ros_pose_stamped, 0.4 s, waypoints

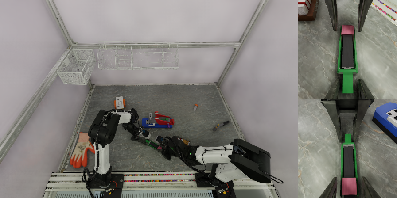R 175 -8 37, 41 65 -64, 86 -52 2, 41. L 224 78 15, -41 -67 -62, -86 51 1, 30. Camera -118 54 881, 63 0 -78, -1 -100 -1
right_pose: {position: {x: 0.1746, y: -0.0083, z: 0.0370}, orientation: {x: -0.788, y: -0.449, z: -0.371, w: 0.200}}
right_gripper: {position: 0.0409}
left_pose: {position: {x: 0.2236, y: 0.0785, z: 0.0146}, orientation: {x: 0.446, y: -0.782, z: 0.212, w: 0.381}}
left_gripper: {position: 0.0304}

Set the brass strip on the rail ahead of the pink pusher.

right_pose: {position: {x: 0.1575, y: -0.0679, z: 0.0654}, orientation: {x: -0.804, y: -0.485, z: -0.299, w: 0.168}}
right_gripper: {position: 0.0421}
left_pose: {position: {x: 0.2335, y: 0.1079, z: 0.0616}, orientation: {x: 0.471, y: -0.792, z: 0.218, w: 0.322}}
left_gripper: {position: 0.0323}
